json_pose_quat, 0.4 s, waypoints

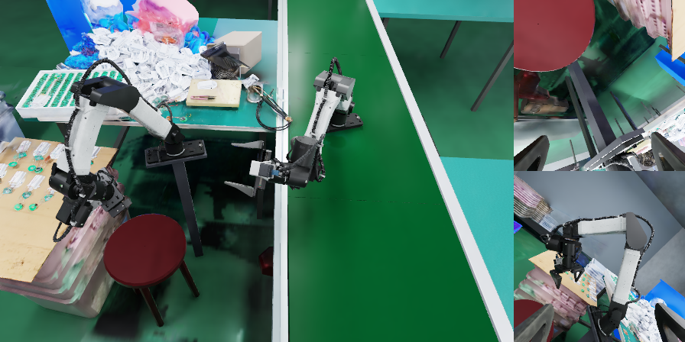R -312 165 238, 32 93 18, 65 -35 67, 94. L -146 503 18, 52 -19 -83, 80 44 40, 94. Camera -878 268 867, 63 -19 -75, -27 -96 2
{"right": {"position": [-0.312, 0.165, 0.238], "rotation": [0.186, -0.350, -0.537, -0.745], "gripper": 0.094}, "left": {"position": [-0.146, 0.503, 0.018], "rotation": [0.281, 0.524, 0.801, 0.064], "gripper": 0.094}}

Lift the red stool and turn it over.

{"right": {"position": [-0.348, 0.168, 0.233], "rotation": [0.199, -0.304, -0.521, -0.772]}, "left": {"position": [-0.190, 0.495, -0.010], "rotation": [0.286, 0.511, 0.801, 0.125]}}
